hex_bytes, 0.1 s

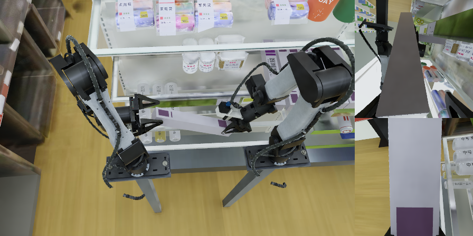R 168 892 401, -72 67 -19, -11 17 98, 35. L -65 781 407, 98 11 15, -17 16 97, 80. Camera 1132, 0 90 44, 100 0 0

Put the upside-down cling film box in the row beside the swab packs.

800800800800800800FFF8297FD79C7FE83D7E624A
